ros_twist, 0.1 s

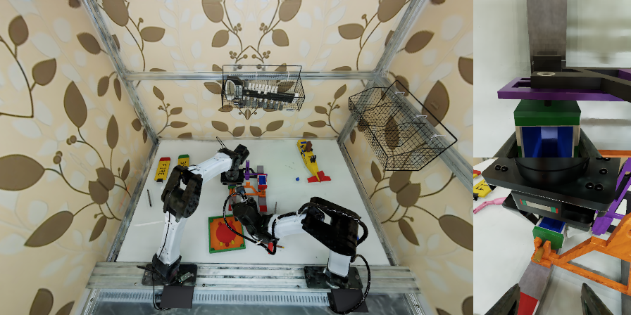R 287 44 81, 84 31 -44, 35 -94 0, 55. L 387 77 61, 17 1 -99, 0 -100 -1, 44. Camera -124 31 871, 64 3 -77, 2 -100 -2

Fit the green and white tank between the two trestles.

right_twist: {linear: {x: 0.000, y: 0.000, z: 0.000}, angular: {x: 0.00, y: 0.00, z: 0.00}}
right_gripper: {position: 0.055}
left_twist: {linear: {x: 0.002, y: 0.006, z: -0.002}, angular: {x: 0.00, y: 0.00, z: 0.00}}
left_gripper: {position: 0.000}
